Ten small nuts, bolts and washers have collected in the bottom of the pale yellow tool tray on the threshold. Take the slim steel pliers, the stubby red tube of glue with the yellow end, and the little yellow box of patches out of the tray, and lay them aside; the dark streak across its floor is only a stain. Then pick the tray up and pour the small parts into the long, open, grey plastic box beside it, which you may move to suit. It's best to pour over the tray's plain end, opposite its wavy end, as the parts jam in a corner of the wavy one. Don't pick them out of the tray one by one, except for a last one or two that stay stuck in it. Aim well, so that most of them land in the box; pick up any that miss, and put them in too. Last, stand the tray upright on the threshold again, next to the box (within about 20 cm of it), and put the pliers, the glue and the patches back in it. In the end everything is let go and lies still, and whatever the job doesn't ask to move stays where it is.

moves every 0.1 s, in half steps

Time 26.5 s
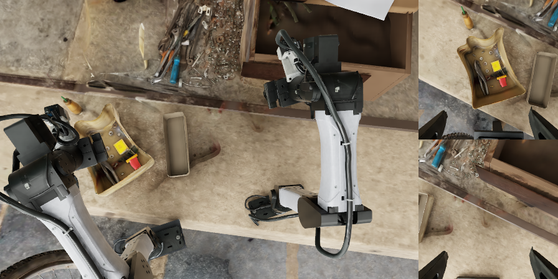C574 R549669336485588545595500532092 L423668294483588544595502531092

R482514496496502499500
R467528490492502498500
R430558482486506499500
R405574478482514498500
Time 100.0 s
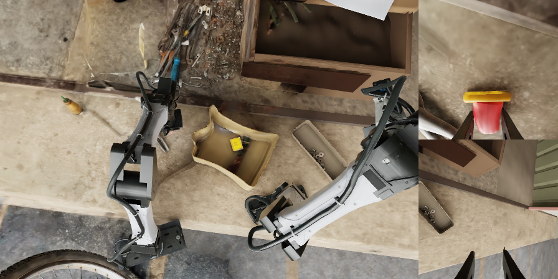C574 R604647300556571543577437503030 L466742334498600509599501514029

L500520498496500499492
L500518498
L500516498
L508480502500500500490
L517444508502500500490
L548392505508508500490
L577348514521514499490
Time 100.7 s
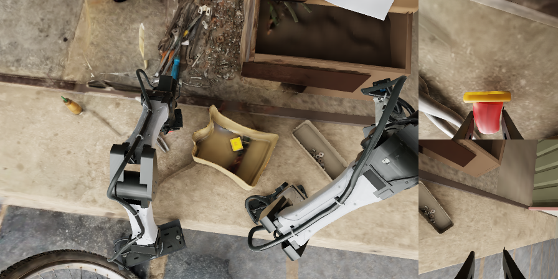C574 R604647300556571543577437503030 L467739333497600505599502513029

L611328508531524499490
L626324499537530500490
L640368473536534504490
L646410454537536509490
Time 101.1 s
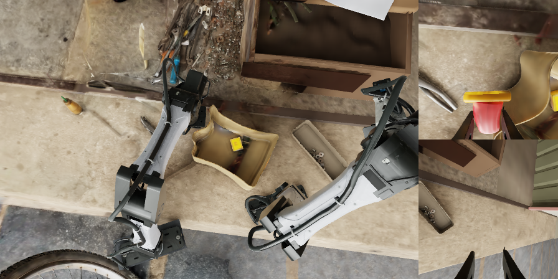C574 R604647300556571543577437503030 L490716329501598520600501491029

L647468442536536515490
L638512438535534516490
L586570457529518515490
L536606478524504512490
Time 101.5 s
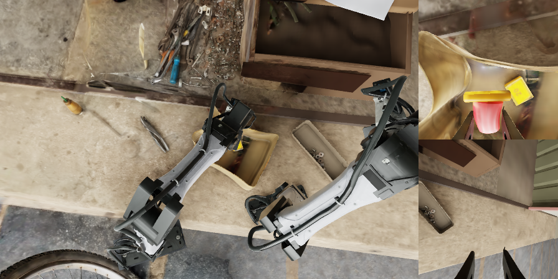C574 R604647300556571543577437503030 L514724320503593536595508470029

L493598494515492508490
L479584501508488508490
L483562504505490505490
L487548503503492505490
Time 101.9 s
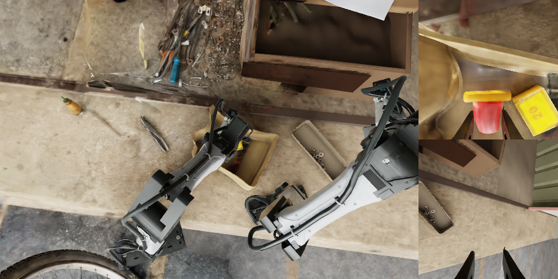C574 R604647300556571543577437503030 L513737320501591541595511472029

L491524502501492502490
L493510504501492502490
L495502505503492503490
L494500507503494503490
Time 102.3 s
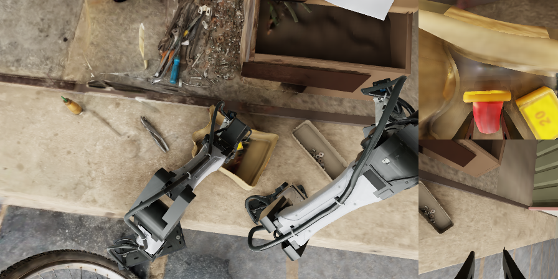C574 R604647300556571543577437503030 L513740320501591540596511473029

L495502505503494503490
L495502505501494502490
L495502503
L497500503
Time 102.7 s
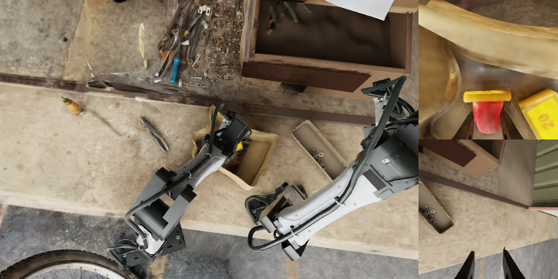C574 R604647300556571543577437503030 L512740320500591541596512475029

L499498504
hold
hold
hold
hold
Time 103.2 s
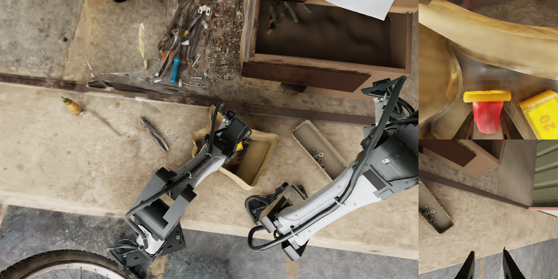C574 R604647300556571543577437503030 L512740320499591541596512475029

hold
hold
hold
hold
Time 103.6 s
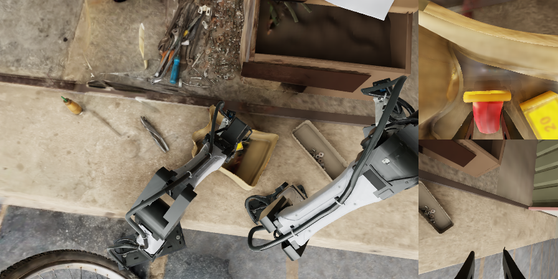C574 R604647300556571543577437503030 L512740321499591541596513476029

L506484508505500497514
L511470513508500494514
L510446509506494491510
L506426501503488488500
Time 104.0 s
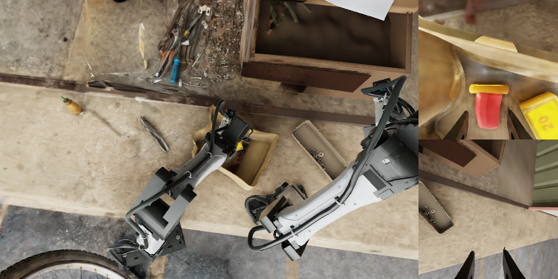C574 R604647300556571543577437503030 L512739321497591540596513477042

L493380488498464481500
L484334482500442473500
L451330507503426470500
L417352530505416470500
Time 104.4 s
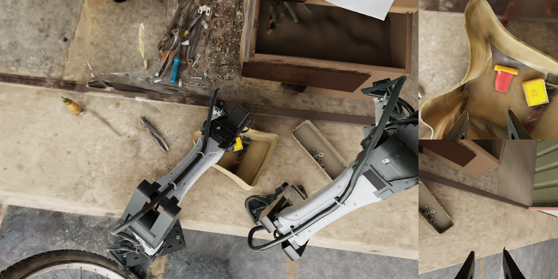C574 R604647300556571543577437503030 L504719319490594533599510504042

L375422541500418475500
L359472539497426479500
L357506532496434481500
L359524531496440483500
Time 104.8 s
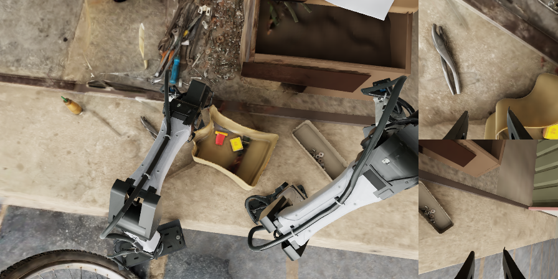C574 R604647300556571543577437503030 L477715327483595525589504546042

L363544525495444486500
L365564526493448488500
L387584517490456491500
L409590511492464492500
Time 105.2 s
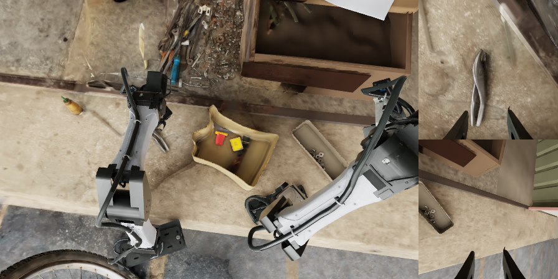C574 R604647300556571543577437503030 L453724333478596517571503570042

L456578502496480493500
L489568493497490493500
L511542490497498493500
L513524489497500493500
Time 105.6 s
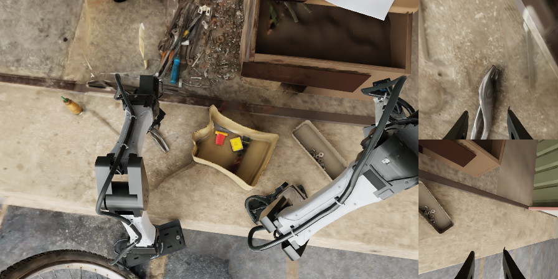C574 R604647300556571543577437503030 L448732334478596515566504575042

L512514491499500494500
L512510491499500494500
L512510491499502494500
L512508491499502494500
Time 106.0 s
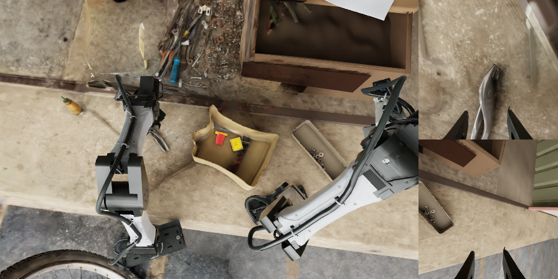C574 R604647300556571543577437503030 L448733334478596514566504575042

L512504494499502494500
L509498498
L506496501
L504496501
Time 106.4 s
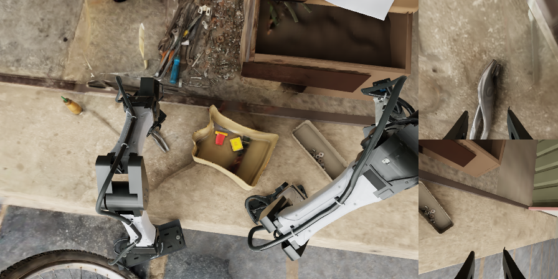C574 R604647300556571543577437503030 L449735333481597514566503575042

L502494500
L500494500
L500494500
L500494502
L500494502
L500494502
L500494502
L498494501
L498494501
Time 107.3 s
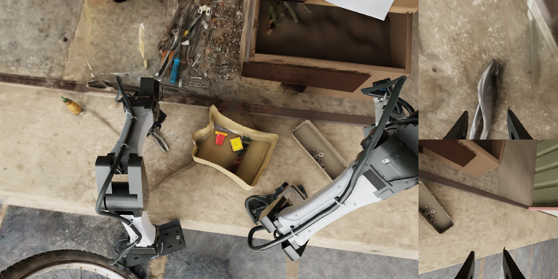C574 R604647300556571543577437503030 L449734333481597514566502575042

hold
hold
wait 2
L498514500500506500500
L499526498500514500500
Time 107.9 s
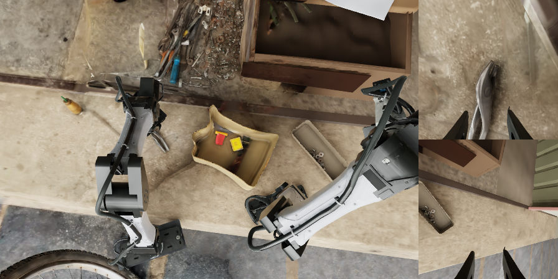C574 R604647300556571543577437503030 L449735334481597516567501574042

L497538493498516501500
L496544491496516501500
L496542493496510499500
L496544491494506499500
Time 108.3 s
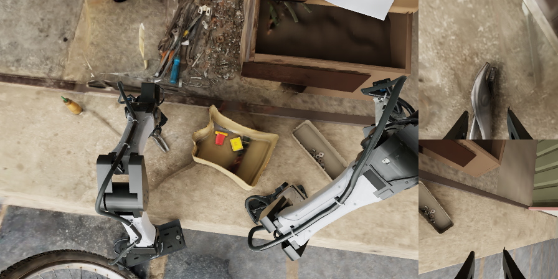C574 R604647300556571543577437503030 L449739334481596519572500570042

L496540491494504499500
L496538489492502500500
L496534489490502500460
L496532489490500500460
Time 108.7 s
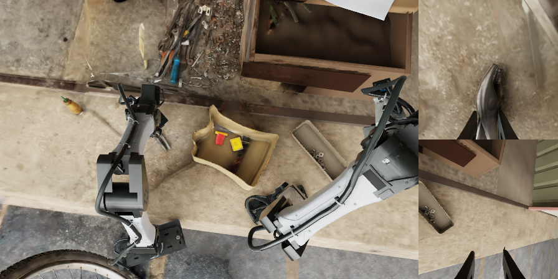C574 R604647300556571543577437503030 L449740334482596520573500569022

L496532491490500500478
L496532489490500500478
L496532489492500500478
L496530489490500500490
L496528489490500500490
L501494494494500499490
L509462498498500500490
L533416491496498499490
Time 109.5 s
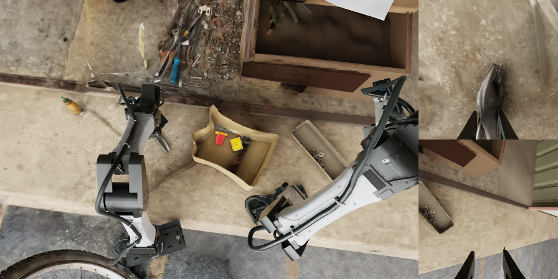C574 R604647300556571543577437503030 L449740331482597514573504569022

L553370494500496498490
L585346497505490497490
L602340493507484497490
L622372477506476499490
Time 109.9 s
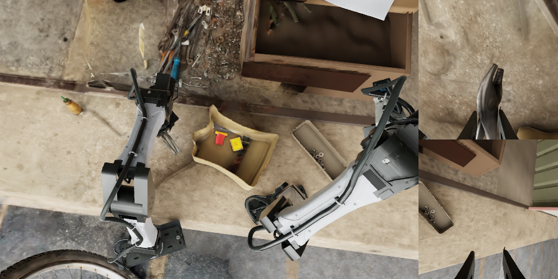C574 R604647300556571543577437503030 L460724326482598504572511568022

L633404466506470501490
L642434457512464509490
L645454458517458516490
L645480458522456522490
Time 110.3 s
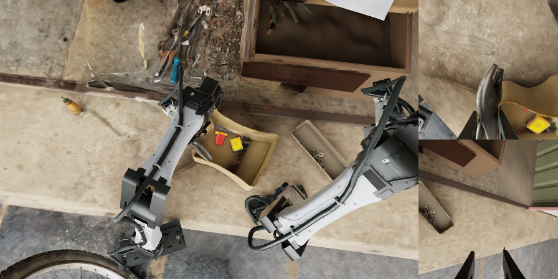C574 R604647300556571543577437503030 L488712316477597502565514575022

L643500462526456522490
L628534464521458517490
L616560470518460512490
L581590478507462506490
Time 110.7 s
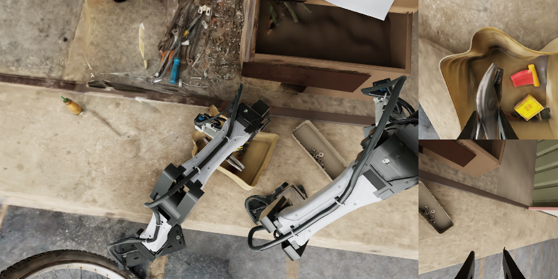C574 R604647300556571543577436503030 L510720308468595503553516584022

L557608485500464500490
L533594489495470497490
L515580481490476500490
L510558484490482500490
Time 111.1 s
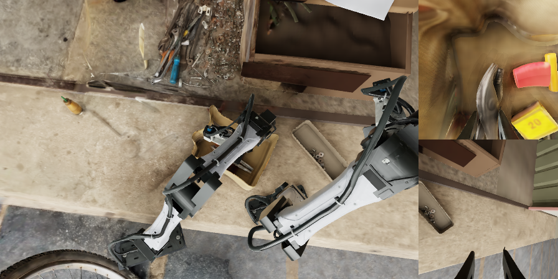C574 R604647300556571543577436503030 L516735307469595498543516589022

L507544487492484500490
L507526489496490499490
L504514493498492500490
L502508492498494501490
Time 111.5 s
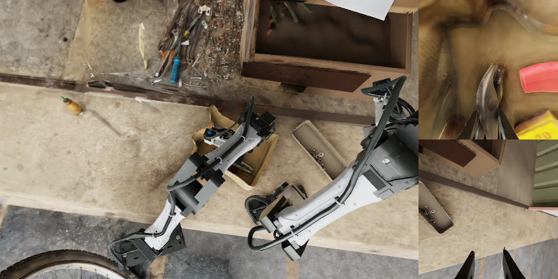C574 R604647300556571543577436503030 L516739306469595494539518590022

L500508492
L501508494
L501508494
L501508494
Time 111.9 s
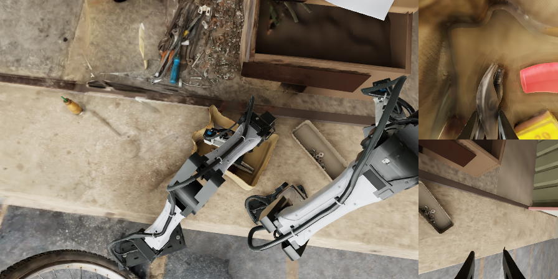C574 R604647300556571543577436503030 L516739306469595494538518591022

L501508494
L501508494
L499508496
L499506496
